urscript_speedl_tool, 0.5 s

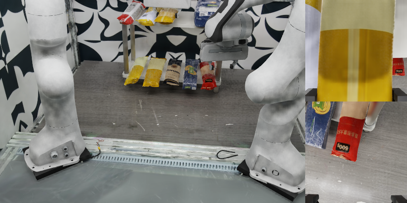R 298 615 1234, 0 100 -1, 99 0 12, 77. L 62 428 1364, 1 100 5, 98 0 -18, 72. Camera 826, 0 54 84, 100 0 0

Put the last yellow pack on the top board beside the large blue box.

speedl(in_tool([0.000, 0.000, 0.000, 0.00, 0.00, 0.00]), a=5) # right
rq_move(0) # right
speedl(in_tool([0.029, 0.000, 0.053, 0.00, 0.00, 0.00]), a=5) # left
rq_move(153) # left
